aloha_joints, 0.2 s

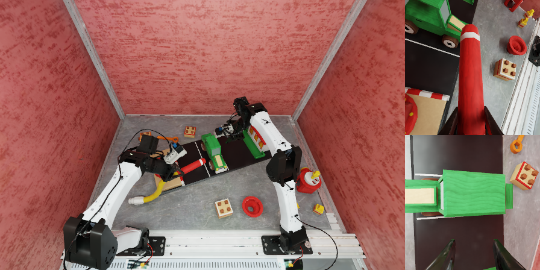R joints 19 134 137 -78 -25 -90, 453 -72 155, 8 47 -88, 91 32 26, 44. L joints -11 72 61 -55 40 30, 245 142 187, 17 -70 -70, -80 -51 32, 28. Camera -119 58 886, 63 -1 -78, -1 -100 1
[-0.198, 1.259, 1.058, -0.955, 0.700, 0.516, 0.30, 0.332, 2.343, 2.393, -1.361, -0.439, -1.571, 0.48]

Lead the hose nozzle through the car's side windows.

[-0.236, 1.274, 1.091, -0.906, 0.739, 0.485, 0.00, 0.332, 2.343, 2.393, -1.361, -0.439, -1.571, 0.47]
